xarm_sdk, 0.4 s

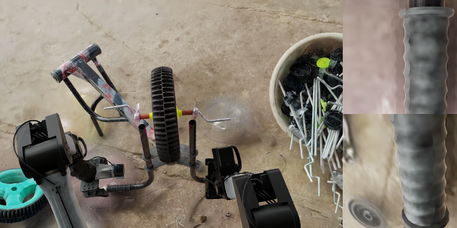R 403 57 54, 31 36 -88, -86 -28 -42, 75. L 278 375 26, 12 -37 -92, -94 -35 2, 76. Camera 2 0 1134, 46 20 -86, 34 -94 -4
right.set_servo_cartesian([402.7, 56.9, 54.3, -154.5, 12.8, -65.9])
right.set_gripper_position(677)
left.set_servo_cartesian([277.6, 374.8, 25.7, 178.6, -22.7, -68.7])
left.set_gripper_position(685)

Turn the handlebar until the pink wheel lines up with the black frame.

right.set_servo_cartesian([396.2, 55.8, 28.7, -156.9, 11.8, -67.5])
right.set_gripper_position(685)
left.set_servo_cartesian([268.8, 357.5, 17.9, 175.5, -25.3, -66.7])
left.set_gripper_position(681)
